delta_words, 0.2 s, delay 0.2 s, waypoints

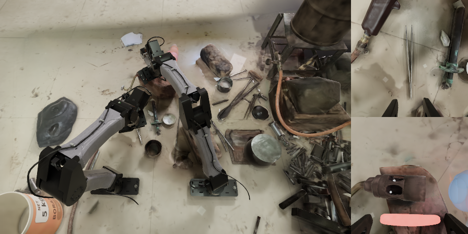R -120 738 627, -35 83 44, 82 4 57, 92. L -176 745 358, -11 94 31, 95 1 32, 34. Camera 867, 1 89 46, 100 -1 0

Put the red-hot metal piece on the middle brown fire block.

R right 2 cw 2 L up 3 tipaway 0 open 1
